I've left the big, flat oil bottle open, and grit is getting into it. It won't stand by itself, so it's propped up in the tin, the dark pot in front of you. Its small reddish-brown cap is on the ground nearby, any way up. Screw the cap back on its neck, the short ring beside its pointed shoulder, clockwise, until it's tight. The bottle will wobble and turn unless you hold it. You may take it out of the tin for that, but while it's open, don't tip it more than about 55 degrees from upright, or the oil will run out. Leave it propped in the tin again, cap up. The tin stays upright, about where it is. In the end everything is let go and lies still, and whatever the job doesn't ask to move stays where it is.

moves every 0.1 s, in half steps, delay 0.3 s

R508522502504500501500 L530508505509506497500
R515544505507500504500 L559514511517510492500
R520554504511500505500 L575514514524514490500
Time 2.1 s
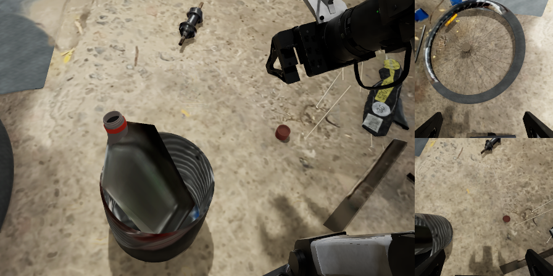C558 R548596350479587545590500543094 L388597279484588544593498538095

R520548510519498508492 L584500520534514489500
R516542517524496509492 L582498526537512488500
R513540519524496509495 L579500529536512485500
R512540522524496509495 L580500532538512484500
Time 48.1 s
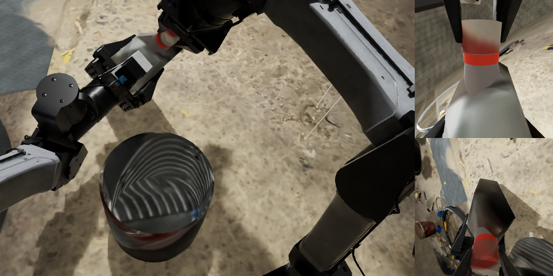C558 R500605364460583538576554463030 L491621369561487578570554454072

R500500500500500500490 L485484510510486501490
R498500501502494499490 L482482511510484501490
R501504498 L485488510508488502490
R499506498 L485490508506490502490
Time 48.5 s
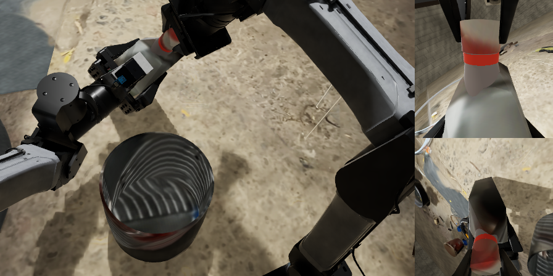C558 R501605363461585537554553435031 L492621368563488576569553451072

R499506496 L487490509506492502490
R499508496 L488492505504492501490
R501508496 L491494503504494501490
R502510494 L491494503
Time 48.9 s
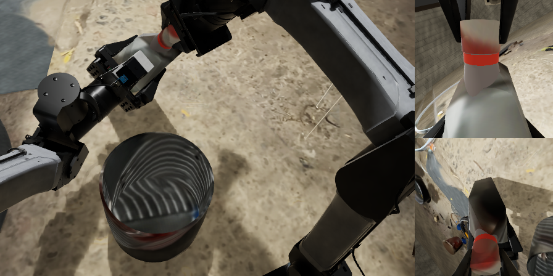C558 R501605364461584538555554436031 L492621369562487577570554453072

R502510494494504498490 L493496502
R502512494494504498490 L493496502
R502512494494504498490 L493496502
R502510492494504498532 L493498502
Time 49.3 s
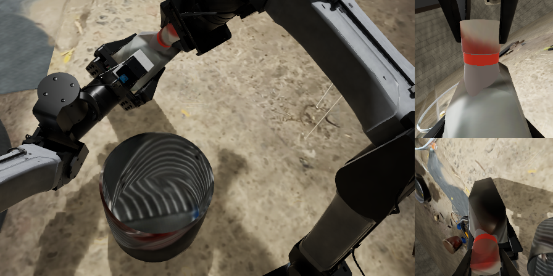C558 R500604364461584538556555438031 L491620369561487578570554454072

R504510493494504498532 L496498501
R508512488492502498527 L496498501
R510504486495498496500 L490522505488500499490
R526474474501494498500 L484548512479500500490
R542450462502490501500 L488556511477500501490
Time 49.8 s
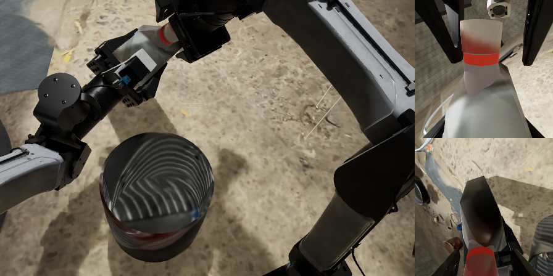C558 R500606364462585536554552434061 L493615368560480577571558460072

R555436456504488501500 L488556511477500501490
R575440443504486501500 L488558513475500501490
R591452439506486500500 L485558514475498499490
R583468443505486497500 L483552514479496500490
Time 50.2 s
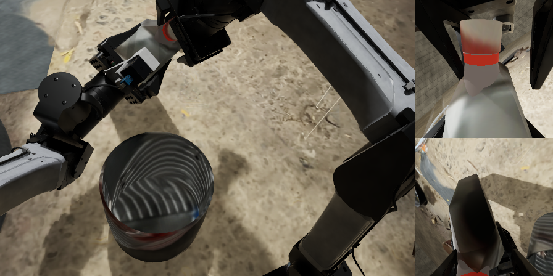C558 R502606362462586533554550432062 L494613367562479576570558459072

R589480445504490495500 L477522501471490492490
R593486446504492493500 L463496491461486484490
R593492446502494492500 L461474484458484481490
R561480464507494496500 L471440471464486479490
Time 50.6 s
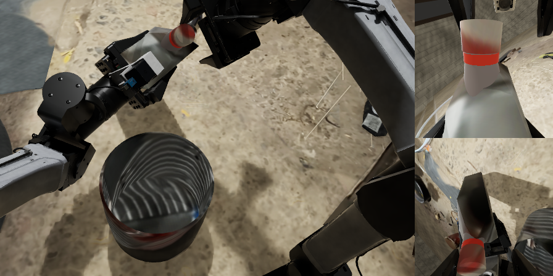C558 R512601357458584535552554434062 L497616366566483573567557453072

R527474485513492500500 L488428457469492478490
R509480497511492499500 L498450456468496480490
R506482500511492499500 L503464461468500482490
R506480500511492497500 L511476464467502484490
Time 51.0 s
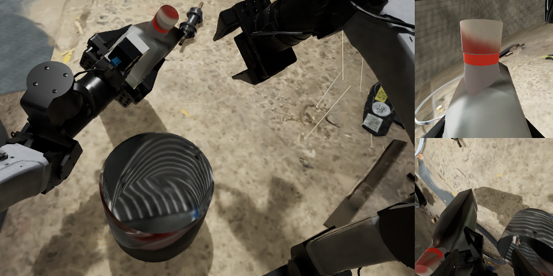C558 R523601352462586533552550430062 L490608364558489581576543451072

R506478502513492498500 L511480464467502484490
R506478502513492498500 L510490472472502488490
R507478504513494498500 L509476469477502487490
R507478504513494498500 L507466469477502487490
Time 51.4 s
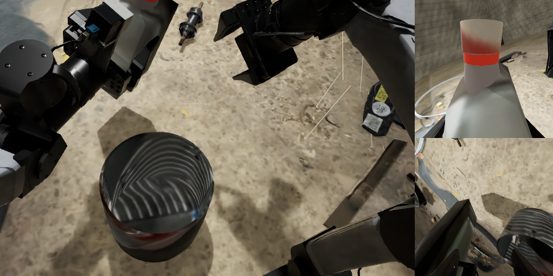C558 R523601351462586533552549430062 L488592357554491583582529450072

R507478504513494498500 L508452465477502485490
R505478504513494500500 L511454470481502486490
R506480502511496499500 L509438463487502481490
R504486501508498500500 L506434458486502475490
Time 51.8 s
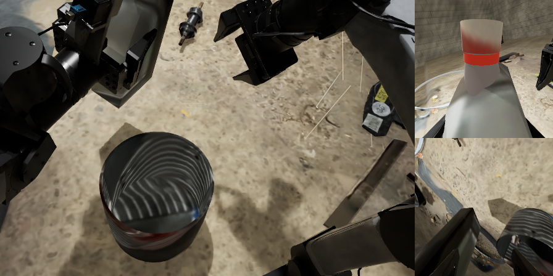C558 R523601351462586533553550431062 L487586353553494584583520449072

R504488501506500502500 L504432451485502473490
R502492501 L506450464488502478490
R499496502 L506474452481502473490
L503502440472500467490
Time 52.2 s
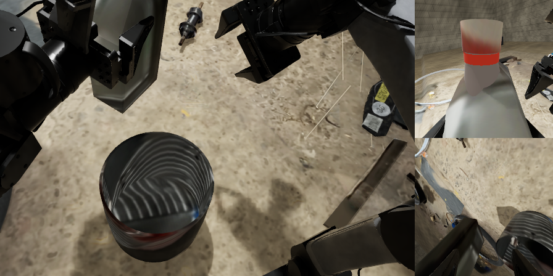C558 R523600351462585535555552434062 L486576347552495585585510449072

L500520423461500462490
L498528414456500458490
L497520418460502457490
L498516422465502456490
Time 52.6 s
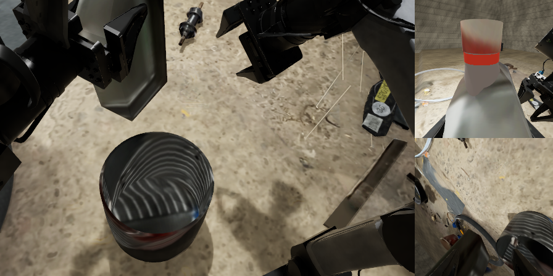C558 R524599351461585536555552435062 L484568339550492586586495450072

L502528442478502462490
L509544457489502467490
L518578482494502479490
L523598500498502487490
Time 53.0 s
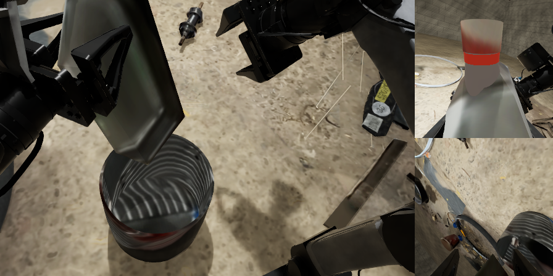C558 R523599352461585536555553435062 L481563321548491587582469452072

L523586507500502492490
L521580506502504492490
L523578507504504493490
L525586507504504495490
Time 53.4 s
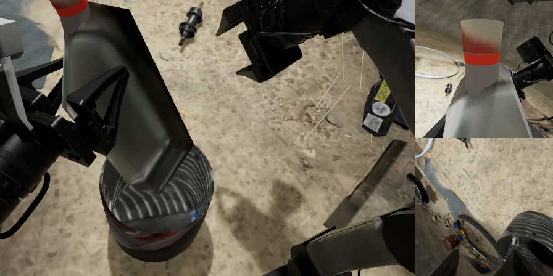C558 R523599352461585536555553435062 L481577318547492588580462454072

L527600506
L529604502
L525588499
L526586495
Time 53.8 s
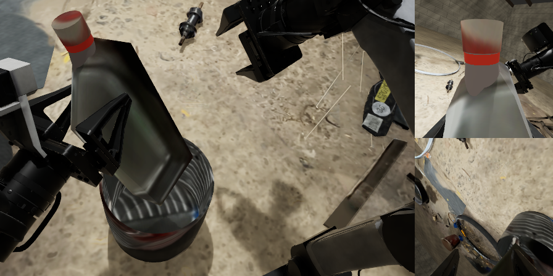C558 R523599352461585536554553435062 L482586318547490588580462453072

L527584493
L525578493501502496490
L524584490
L522578490498502499490
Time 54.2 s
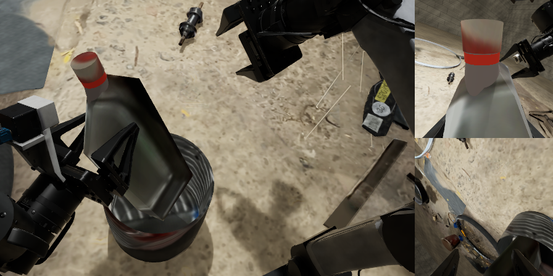C558 R523599352461585536554553435062 L484601317547490588580462453072

L520572489
L518566489498504501490
L514560487496504501490
L512554489495504503490
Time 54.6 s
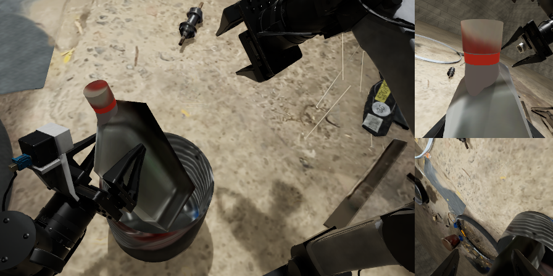C558 R523599352461585536554553435062 L486610316547491588580462454072

L514552489495504503490
L514554489494504505490
L514554489493504504490
L514544494494506505490
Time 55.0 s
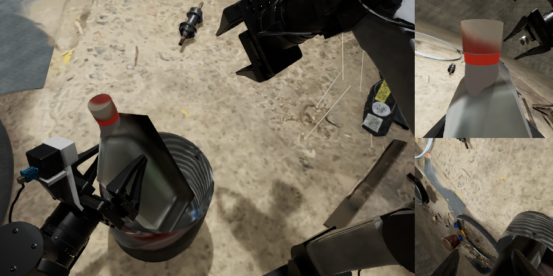C558 R523599352461585536554553435062 L486615315547492588580462454072

L515534500494506505490
L515530505496508505490
L518528503496508505490
L520528502496508505490
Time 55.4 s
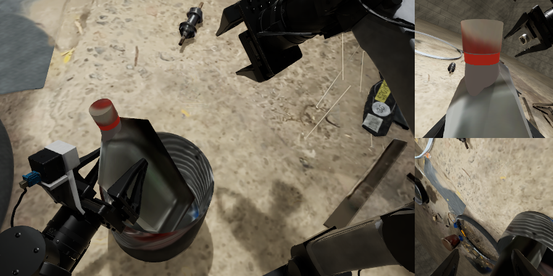C558 R523599352461585536554553435062 L487617315547492588580462454072

L518526503495506503490
L518526503495506503490
L518526503495506503490
L518526503495506503490
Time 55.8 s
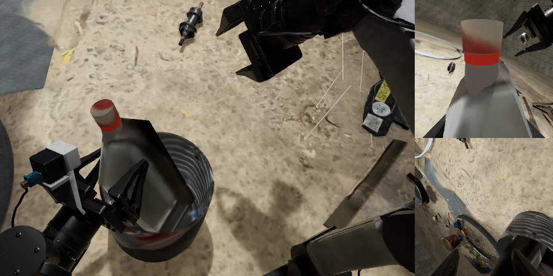C558 R523599352461585536554553435062 L487617315547492588580462454072

L516522501497506503490
L511510499
L507506498
L504506499
L504506499
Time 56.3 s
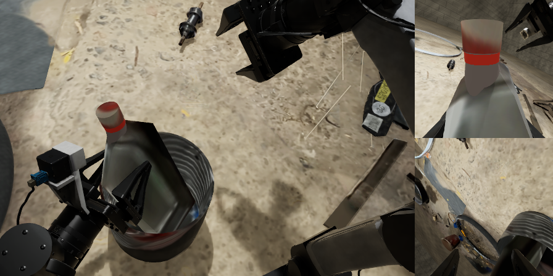C558 R523599352461585536554553435062 L488620316549494587580462453072

L502506501
L500506500
L500506500
L500506500
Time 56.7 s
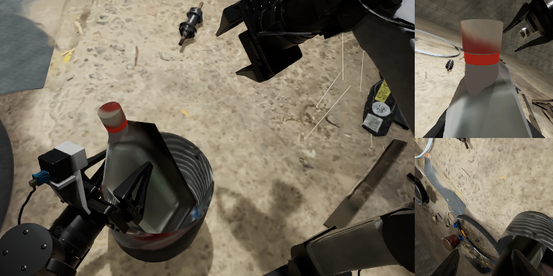C558 R523599352461585536554553435062 L489620316549493587579462452072

L500506500
L500506500
L500506500
L500506500
L500506500
L500504500
L498504499
L498506499
L500504500
L500504500
L500504500
L498506499498500501524
L499506498498500501524
L495514494495500503521
L492526491492500506500
L479534467487498509500
L466542440482498511500
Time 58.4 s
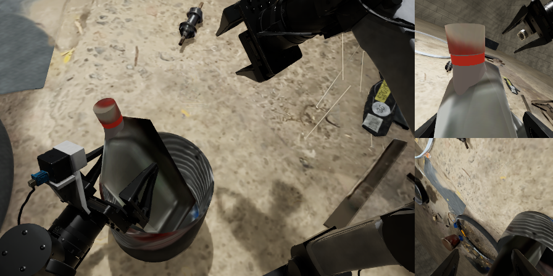C558 R523599352461585536554553435062 L489619316549492587579462452094

L453550419479496515500
L462550437479496515500
L463540441481496513500
L461536447481494513500
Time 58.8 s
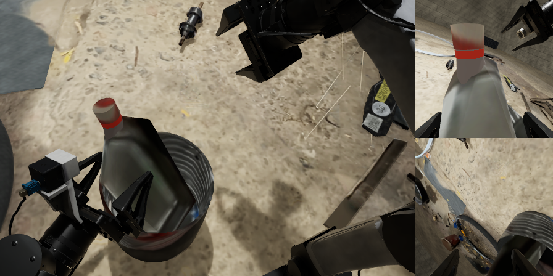C558 R523599352461585536554553435062 L485619309550494586579462452094

L459532442481496513500
L463528449484496512500
L472546467481496515500
L485538487486496511500
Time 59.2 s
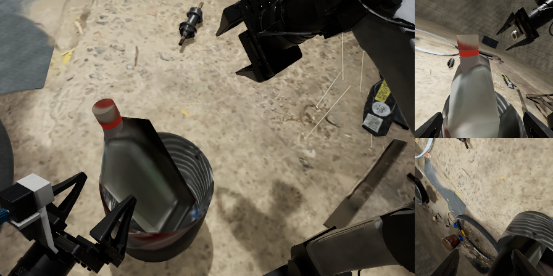C558 R523599352461585536554553435062 L481615301550493586579462451094

L497520503494498505500
L497520503494498505500
L497520503494498505500
L498518501494498505500
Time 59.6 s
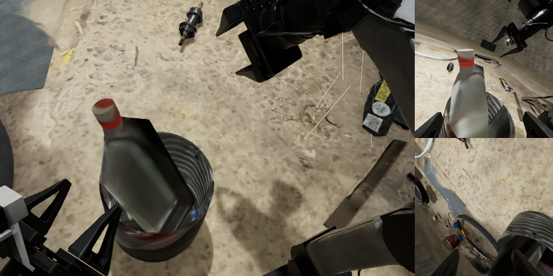C558 R523599352461585536554553435062 L478610296550491586578462451094

L496518501494498505500
L496520501494498505500
L498520501492498506500
L498520501493498504500
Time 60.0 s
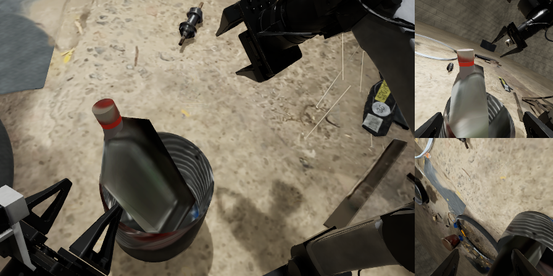C558 R523599352461585536554553435062 L479610296550490586578462450094

L498520501493498504500
L498514501494498505500
L498512499
L498508499
hold
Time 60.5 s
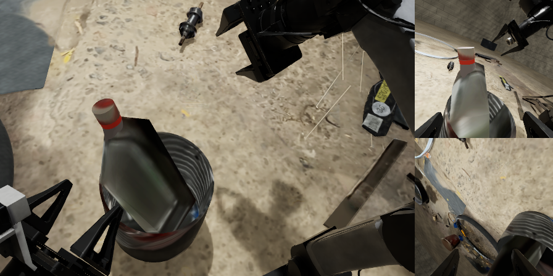C558 R523599352461585536554553435062 L479612296550492586579462451094

hold
hold
hold
hold
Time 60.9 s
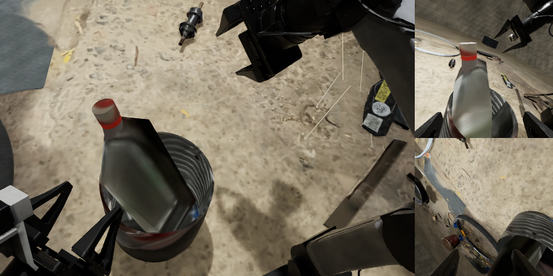C558 R523599352461585536554553435062 L479613297550495587579462452094

hold
hold
hold
hold
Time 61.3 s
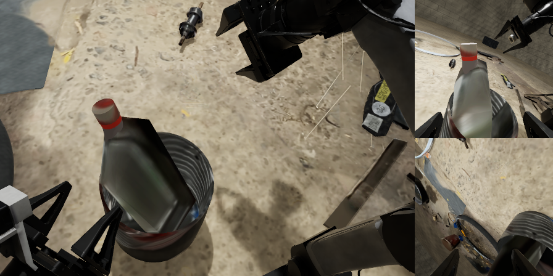C558 R523599352461585536554553435062 L478613297549494587579462452094

hold
hold
hold
hold
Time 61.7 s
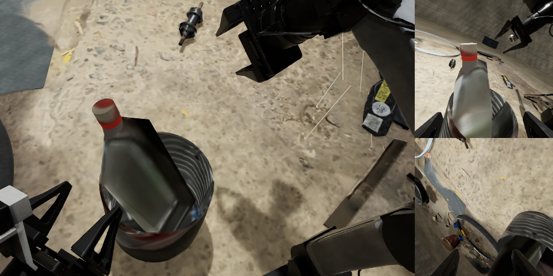C558 R523599352461585536554553435062 L478613297549494587579462452094

hold
hold
hold
hold
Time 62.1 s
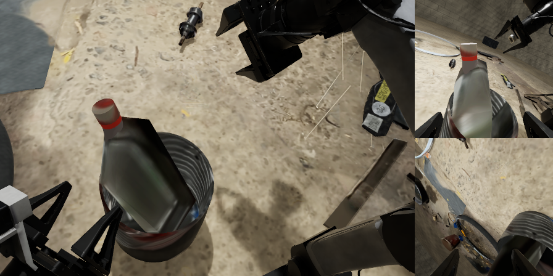C558 R523599352461585536554553435062 L478613297549494587579462452094

done
